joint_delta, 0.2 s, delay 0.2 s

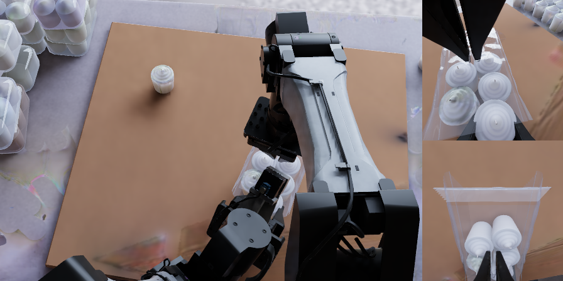R joints 8 119 99 -71 0 26, 391 -95 83, -1 0 -100, -31 -95 1, 8. L joints -41 98 27 38 -12 -8, 319 -86 45, 75 -40 -53, -46 -89 0, 35. Camera 54 -27 806, 43 5 -90, 11 -99 0

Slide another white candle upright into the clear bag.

R498501503497500497492 L501499499504501498513
